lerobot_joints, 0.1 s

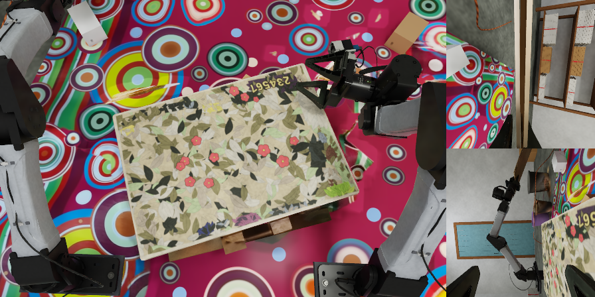R joints -5 130 57 71 -81 90, 433 -183 323, 24 97 -1, -2 0 -100, 92. L joints 7 148 125 1 -16 -92, 701 442 346, 85 38 -37, 37 8 93, 12. Camera 50 -21 938, 32 2 -95, 3 -100 -2
{"right_j1.pos": -5.2, "right_j2.pos": 130.0, "right_j3.pos": 57.4, "right_j4.pos": 71.1, "right_j5.pos": -81.4, "right_j6.pos": 89.9, "right_grip.pos": 100, "left_j1.pos": 7.1, "left_j2.pos": 148.2, "left_j3.pos": 125.1, "left_j4.pos": 0.7, "left_j5.pos": -15.6, "left_j6.pos": -92.1, "left_grip.pos": 12}

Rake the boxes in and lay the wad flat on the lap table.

{"right_j1.pos": -5.2, "right_j2.pos": 130.0, "right_j3.pos": 57.4, "right_j4.pos": 71.1, "right_j5.pos": -81.4, "right_j6.pos": 89.9, "right_grip.pos": 100, "left_j1.pos": 7.1, "left_j2.pos": 148.5, "left_j3.pos": 125.2, "left_j4.pos": 0.6, "left_j5.pos": -15.4, "left_j6.pos": -92.1, "left_grip.pos": 0}
